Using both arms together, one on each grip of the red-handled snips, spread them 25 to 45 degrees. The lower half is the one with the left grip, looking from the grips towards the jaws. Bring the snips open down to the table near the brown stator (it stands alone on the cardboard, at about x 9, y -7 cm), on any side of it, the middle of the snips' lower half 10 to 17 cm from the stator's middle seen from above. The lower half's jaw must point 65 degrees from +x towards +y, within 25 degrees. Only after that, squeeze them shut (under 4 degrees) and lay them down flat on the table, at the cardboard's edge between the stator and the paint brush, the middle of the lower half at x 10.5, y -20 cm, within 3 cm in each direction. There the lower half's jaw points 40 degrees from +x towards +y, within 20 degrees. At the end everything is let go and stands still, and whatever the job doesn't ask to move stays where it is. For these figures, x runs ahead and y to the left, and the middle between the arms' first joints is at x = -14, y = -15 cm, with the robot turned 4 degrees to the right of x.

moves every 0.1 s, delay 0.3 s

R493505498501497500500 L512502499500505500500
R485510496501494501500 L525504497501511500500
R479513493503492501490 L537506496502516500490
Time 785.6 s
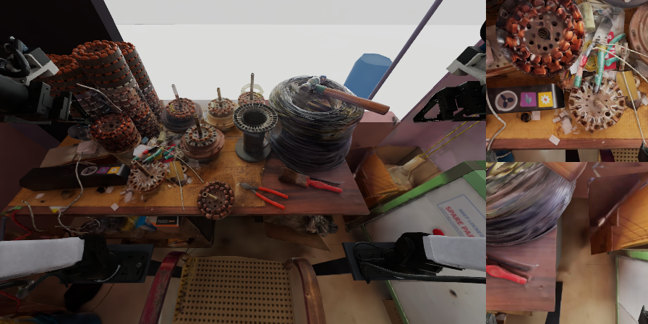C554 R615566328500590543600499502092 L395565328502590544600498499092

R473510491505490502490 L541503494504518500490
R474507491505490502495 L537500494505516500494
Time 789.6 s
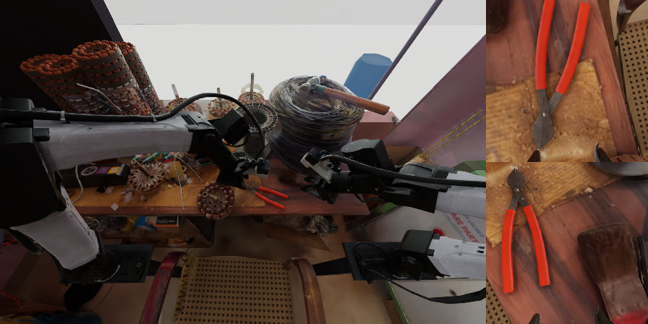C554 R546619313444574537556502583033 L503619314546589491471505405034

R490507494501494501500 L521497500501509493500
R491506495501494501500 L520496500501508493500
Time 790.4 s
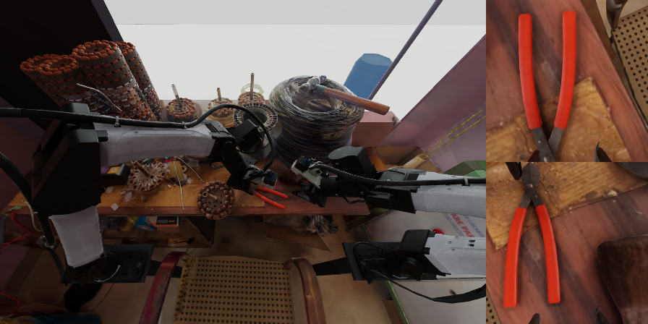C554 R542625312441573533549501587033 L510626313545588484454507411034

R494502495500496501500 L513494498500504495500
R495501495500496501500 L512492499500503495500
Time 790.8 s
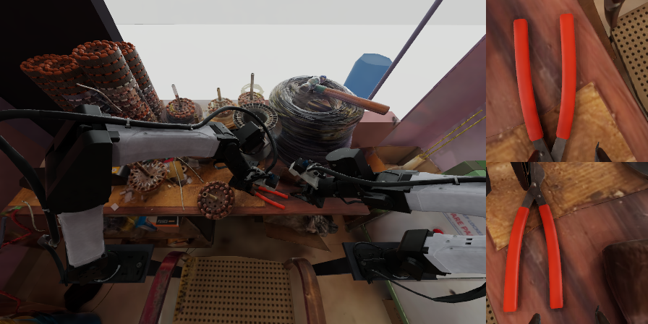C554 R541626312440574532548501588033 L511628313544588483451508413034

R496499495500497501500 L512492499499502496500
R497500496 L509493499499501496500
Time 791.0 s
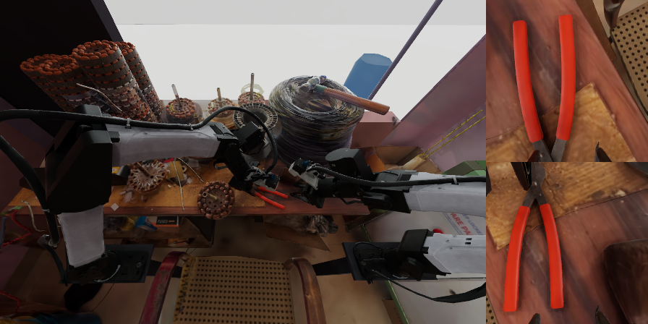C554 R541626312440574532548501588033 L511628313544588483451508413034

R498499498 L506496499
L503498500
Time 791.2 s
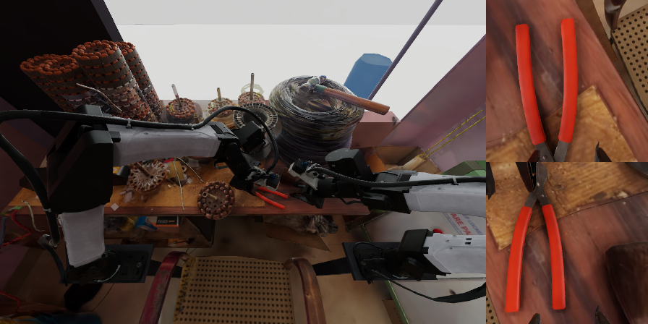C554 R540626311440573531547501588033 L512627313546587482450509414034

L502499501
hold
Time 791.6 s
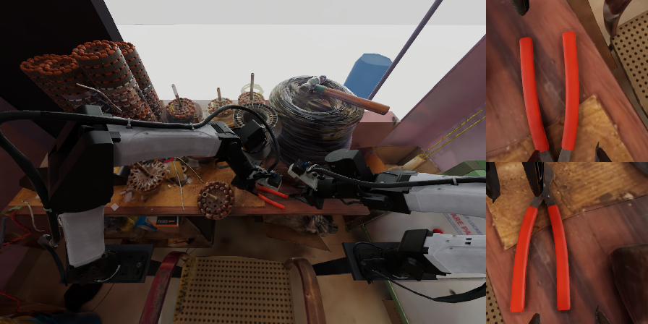C554 R540626311439573530545501589033 L514626312547586481450509414034

hold
hold
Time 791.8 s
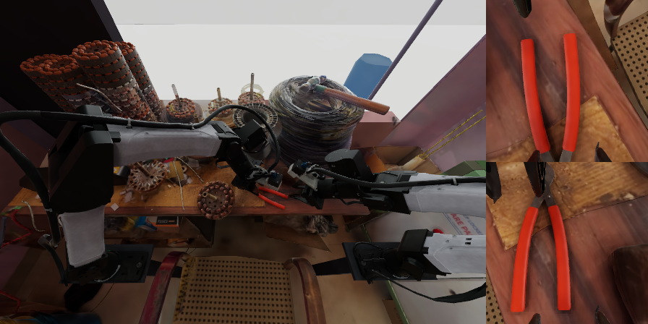C554 R540626311439573530545502589033 L514626312548586481450509414034

R493504502499499499500 L506504496500501501500
R487509504497498497500 L513508492500503501500
R484513505496497496500 L516514489499504502500
R482507509498497497500 L513517490499504502500
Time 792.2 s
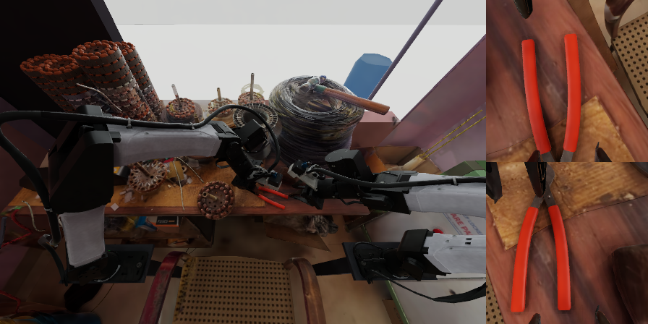C554 R540627311439573530545502589033 L514626313548586481450509414034

R484500509 L507513494
R488500508500499500500 L502511498500501502500
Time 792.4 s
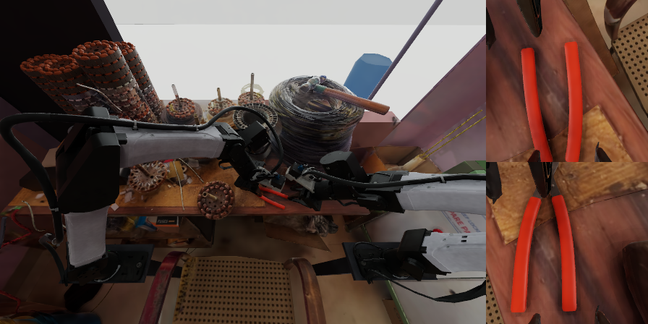C554 R539632310442577525544504590033 L518628310547586480447509416034

R491501508500500500500 L501509500
R492499508 L501508501500500501500
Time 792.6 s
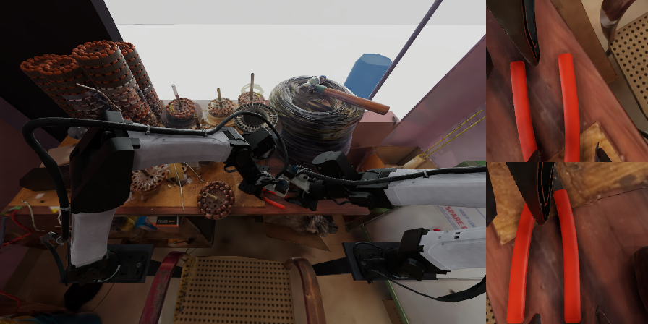C554 R537634310443579523542504591033 L519631309545586478445507416034

R492499508500500500500 L499509500
R492498508 L499509500499500502500
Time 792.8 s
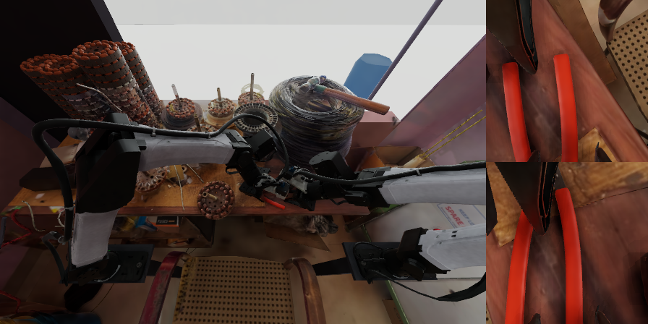C554 R537635310444580522542505591033 L520632309545586478445507417034

R492498508501500500500 L499508500
R493500507500500500500 L498509500
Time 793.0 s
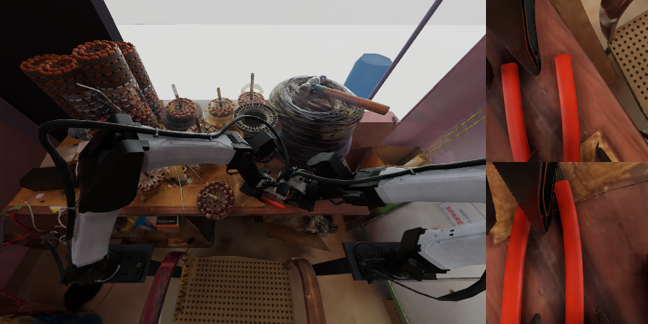C554 R537637310445581521542505591033 L520634309545587478445507417034

R494502506 L498509500499500502500
R495504505499500499500 L498508500
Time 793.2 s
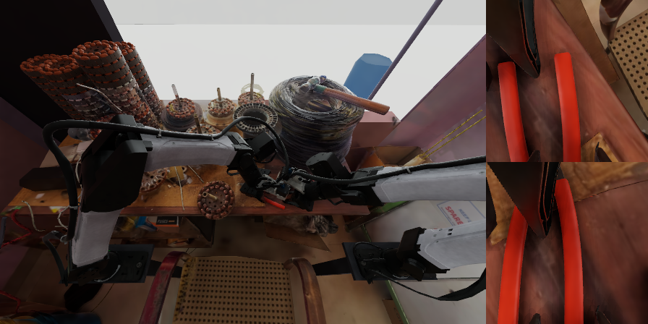C554 R536637311445581521542505591033 L520635309544587477445506417034

R497504504 L498507500
R498504503 L497505500
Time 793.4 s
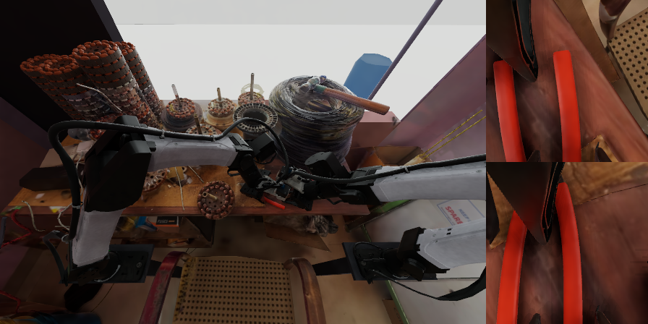C554 R535637311445581521542505591033 L520636309544587477445506417033

R500504502 L497505500
R500504502 L497505499
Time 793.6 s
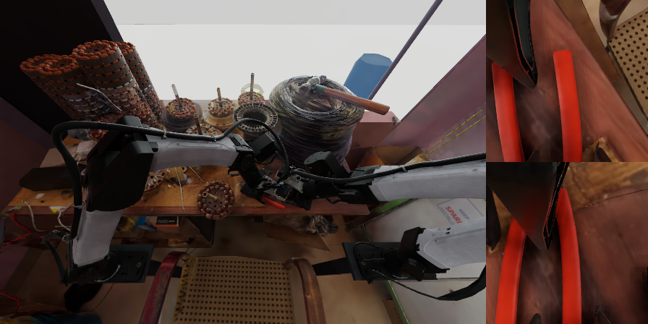C554 R535637311444580521542505591032 L520636309544587477445505417033

R501503501 L497505500
R502504500 L497505500
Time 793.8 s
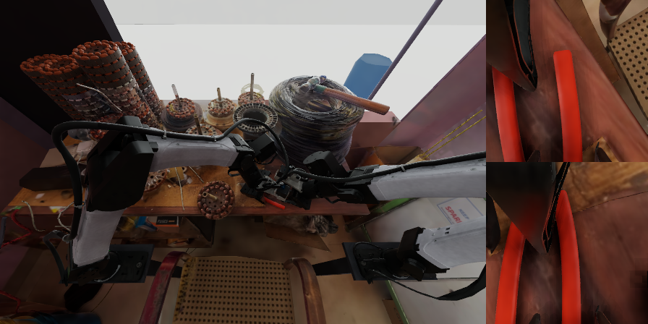C554 R534637312444580521541505591032 L520636309544587477445505417033

R502503500 L497505500
R503503500 L497505500
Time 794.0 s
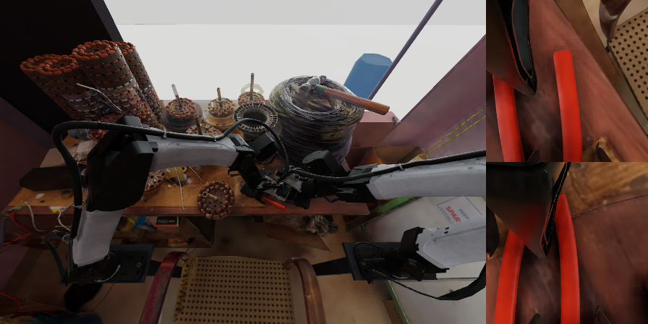C554 R534637312444580521541506591032 L520636309544587477445505417033

R503503500 L497505500
R503503500 L497505500
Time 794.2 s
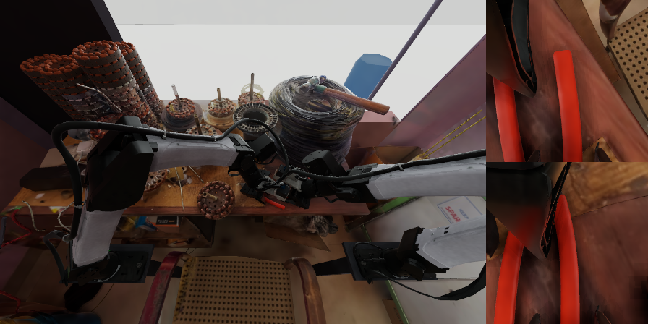C554 R534637312444580520541506591032 L520636309544587477445505417033

R503503500 L497505499
R503503500 L498504499
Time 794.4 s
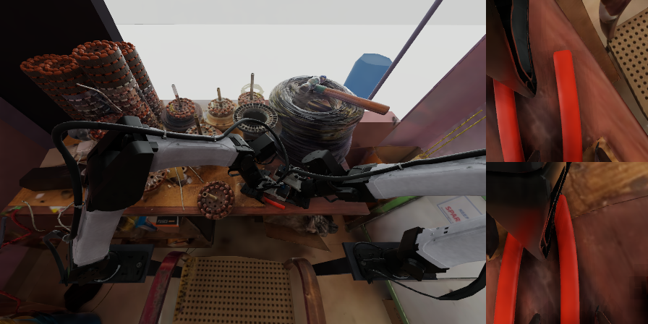C554 R534637312444581520541506591032 L520636309544587477445505417033

R503503500 L498504499
R503503500 L497504498
R503503500 L496504497
R503503500500501499468 L496504497500500502467
R503503500500501499468 L496504497500500502467
R502503498499500499489 L496504499501499502488
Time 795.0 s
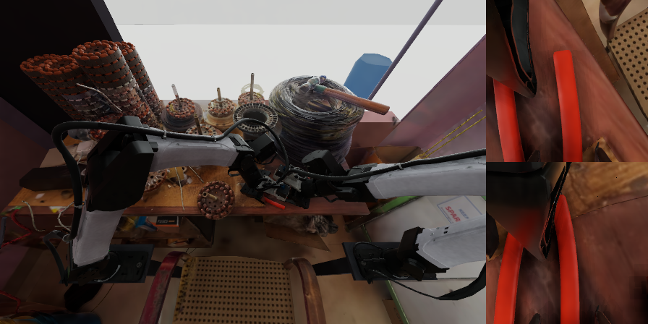C554 R534637312444581520541506591032 L520636309544587477445505417033

R502503498499500499488 L496504499501499502488
R502503498499500499488 L496504499501500502488
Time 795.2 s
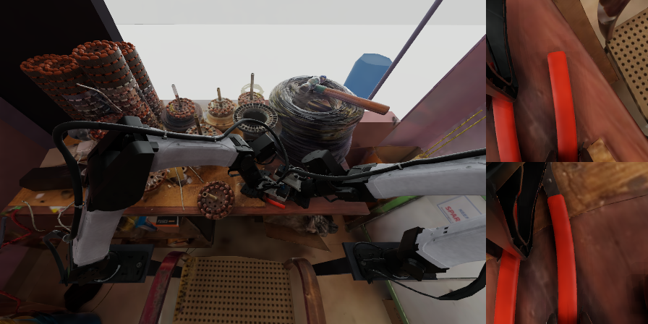C554 R534637313445581521542505591012 L520636309544587476445505417014

R500493499500500502490 L497494499502500503490
R499485500501499505490 L499483499503500504490
R499477501501497504490 L500476497503500502490
R499471502502494503490 L501470498503500500490
R497466507504489503490 L501467499503500497490
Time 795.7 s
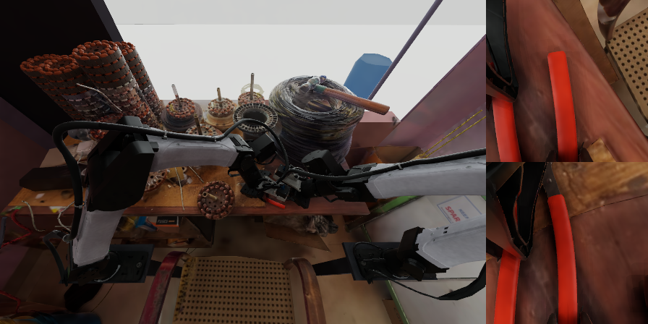C554 R534637312444581520541506591012 L520636308542587475444503417014

R494463513506485504490 L498465500503499495490
R491465515506480505490 L496466496504499495490
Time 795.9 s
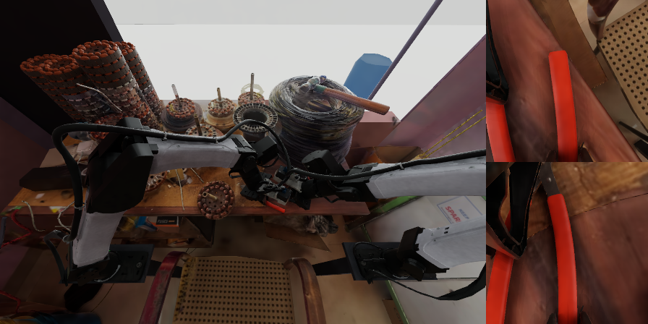C554 R535637309446583515539509592012 L520636304540588473442501419014

R488469514506476505490 L493471491504500495490
R487478513505475505490 L493480489503500495490
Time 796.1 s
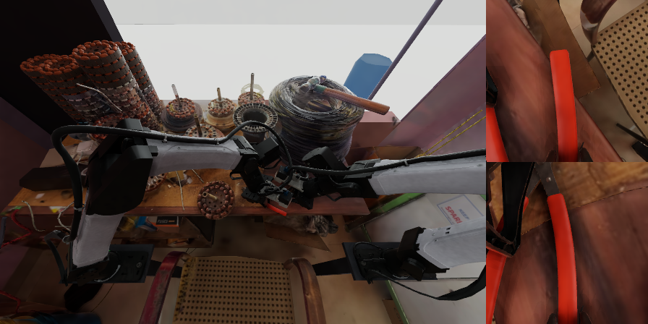C554 R536634310447584509532510594012 L520633302542586471441501419013

R486484512505475505490 L492487488503501496490
R486490511505480507490 L493492492502500496490
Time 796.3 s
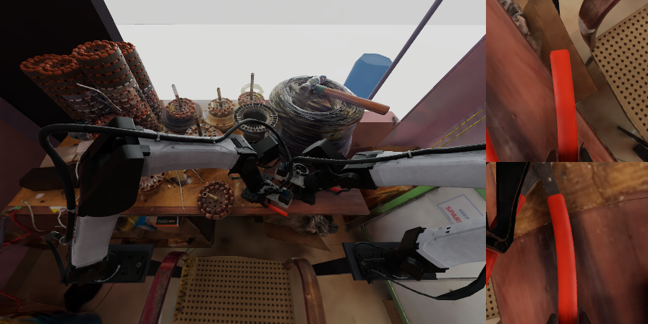C554 R536633311447585504524510597012 L520631300542586471440502420013

R486492510505484508490 L494495496502499497490
R488492509505489508490 L495495499502498498490
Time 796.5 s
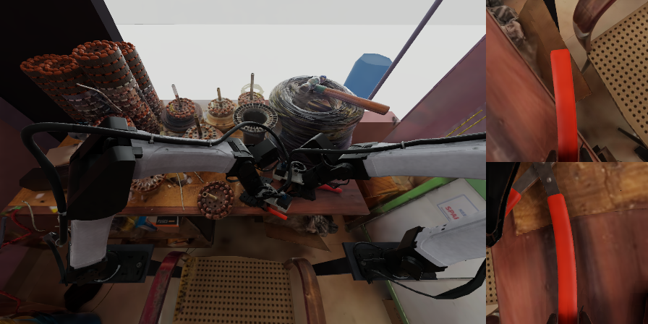C554 R535634312449586495511511599012 L519633297544585470439504421013

R489494506503492506490 L496497501502498498490
R491495503502495505490 L496498501501498498490
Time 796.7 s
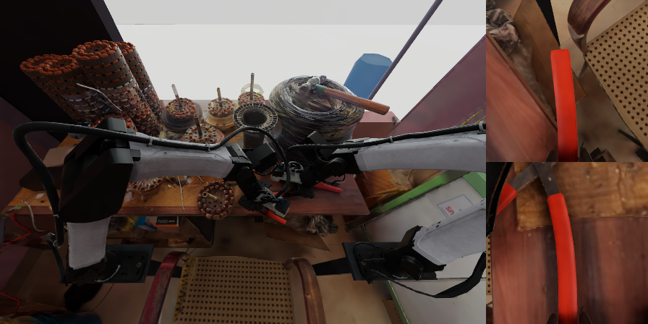C554 R535635312449586494505510599012 L519634296545585471438505422013

R491494502501497505490 L496497502
R492494502500498504490 L496498501500498499490
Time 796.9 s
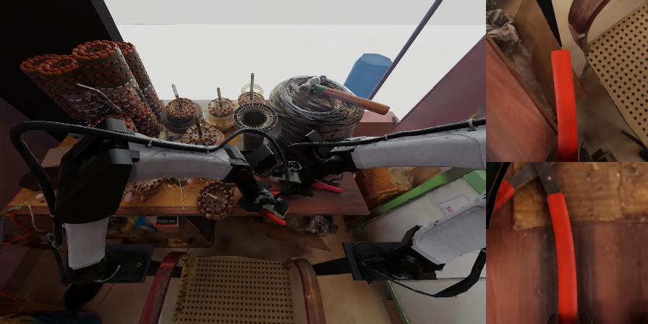C554 R535636313449586493501509600012 L518634296546584471438507422013

R492496502500499503490 L496499502499498498490
R492497502 L495501501499498498490
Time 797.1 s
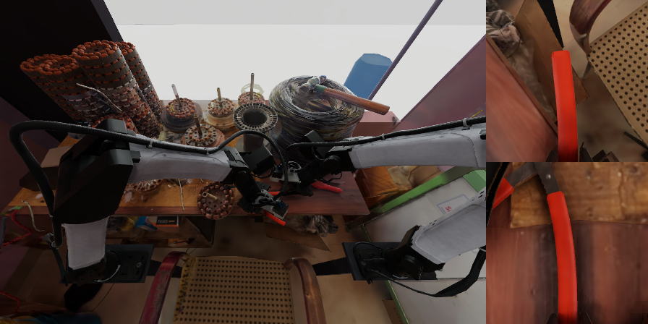C554 R535636314449586493500508600012 L519635296546584472438508422013

R492497502500499502490 L495501501499498498490
R492496502 L495500501
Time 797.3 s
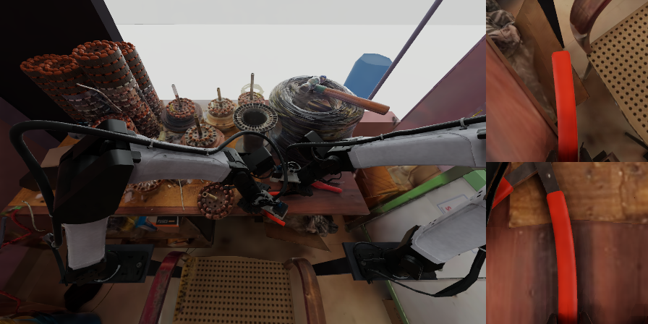C554 R535637314450586492499509600013 L519636296547584472438509422013

R492496502 L495500501
R492496502 L495500501
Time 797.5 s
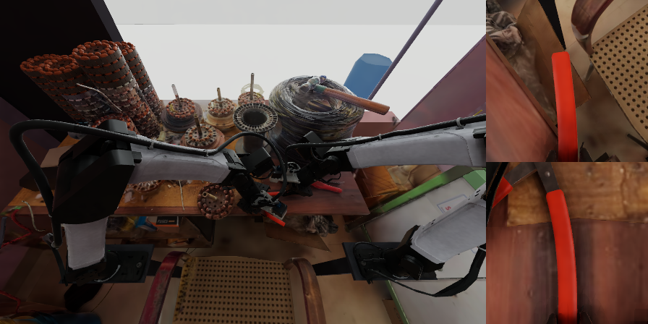C554 R535637314450586492499508600013 L519636296549583472439510422013

R492496502 L495500501
R492496502 L495500501
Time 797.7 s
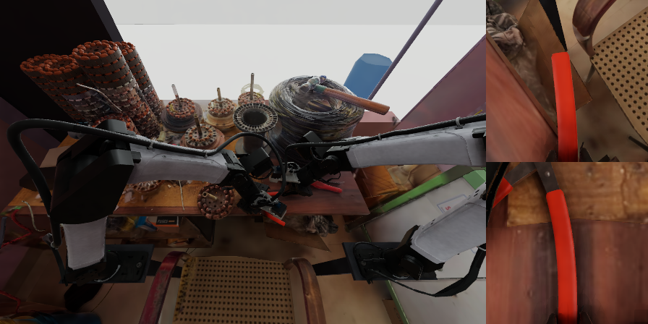C554 R535637314450586492499509600013 L519636296549582472439510421013

R492496502 L495500501
R492496502 L495500501
R493496502 L495500501
R492496502 L495500501
R492496501 L495500501
R492496501 L495500501
R492496501 L495500501
R492496502 L495500501
R499489501500502503490 L500494503
R505483500500505503490 L506487505
R505481498501511504490 L508484509499498501490
R504478496502515505490 L508481514499497501490
R499478496503520505490 L504481519500495501490
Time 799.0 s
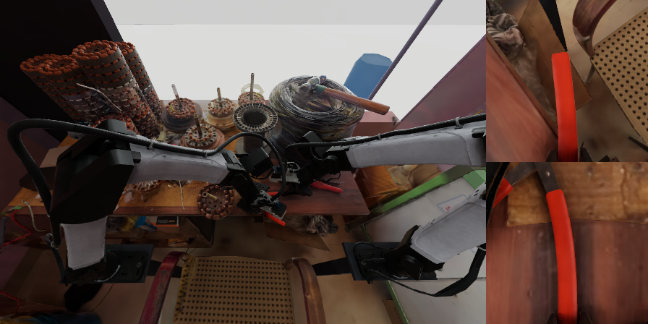C554 R535637314450586492499509600012 L519636296549583472439509422013

R494478498504522505490 L500482523500494501490
R494481499504525505490 L500484526500493501490
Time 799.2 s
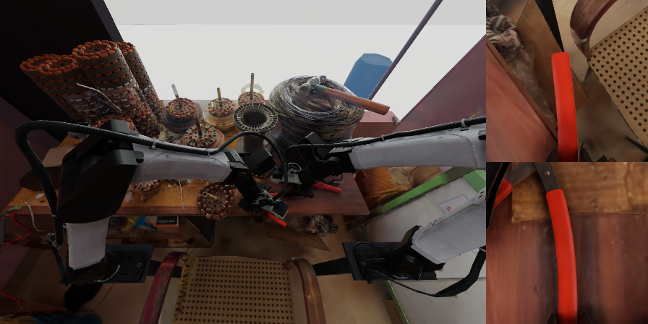C554 R537637312449586493506511599013 L520635296547583470438507422013

R495482500504526505490 L503486528499493502490
R495484501504525505490 L504486527499493502490
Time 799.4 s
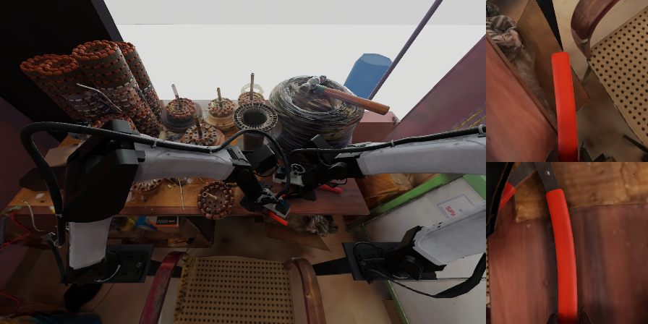C554 R536636310448586498516512598013 L520634297546583470438506421013

R494484502504523505490 L505487527498493501490
R494485504503518505490 L504487524498493501490
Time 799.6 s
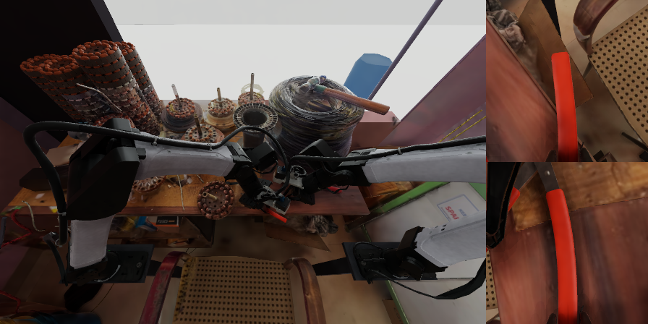C554 R536636308448585504528513595013 L520634299545584470439504421013

R495485505503514505490 L504487522497493501490
R494484506503509506490 L503486521496493501490
